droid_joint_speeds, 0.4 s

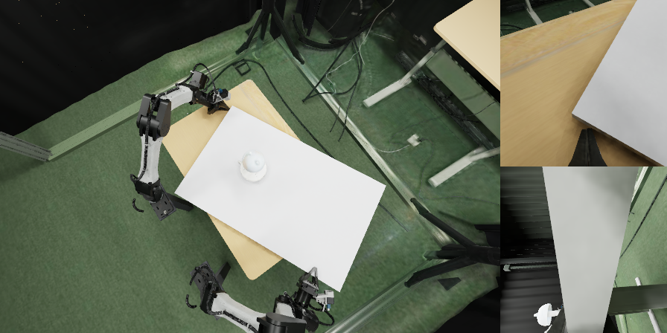R joints -47 142 50 72 -74 71, 387 -405 10, 87 48 -9, -8 -4 -100, 21. L joints 35 141 98 -28 51 60, 490 415 13, 63 -52 -58, -59 -80 8, 0. Camera 266 -119 1051, 14 21 -97, 83 -56 0

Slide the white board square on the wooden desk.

[0.00, -0.02, 0.05, 0.05, 0.04, 0.06, 0.91, 0.00, -0.24, -0.48, 0.28, 0.01, 0.04, 1.00]
